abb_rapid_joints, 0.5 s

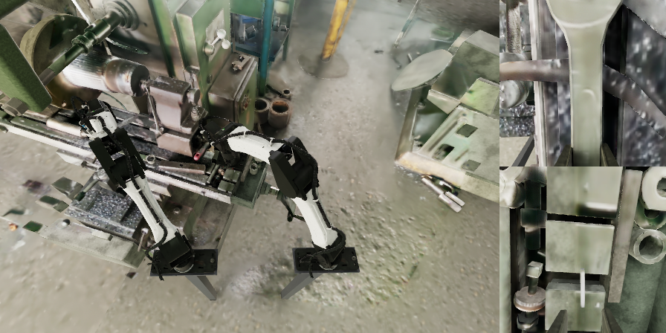R joints 46 130 104 -61 12 60, 342 70 34, 20 -9 -98, -26 -96 4, 27. L joints 34 140 117 -50 -7 -36, 441 546 19, 18 26 -95, 94 -34 8, 22. Camera -194 47 901, 53 -3 -85, -2 -100 3
T_ROB_R: MoveAbsJ [45.6,129.5,104.5,-60.5,11.8,60.1], vmax, fine, tool0;
T_ROB_R: g_MoveTo 26.9;
T_ROB_L: MoveAbsJ [33.6,140.1,117.3,-50.3,-7.0,-36.1], vmax, fine, tool0;
T_ROB_L: g_MoveTo 21.7;

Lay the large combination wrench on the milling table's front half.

T_ROB_R: MoveAbsJ [44.9,130.5,101.0,-54.7,11.8,59.4], vmax, fine, tool0;
T_ROB_R: g_MoveTo 26.3;
T_ROB_L: MoveAbsJ [32.1,142.2,119.5,-52.3,-12.2,-36.7], vmax, fine, tool0;
T_ROB_L: g_MoveTo 0.0;
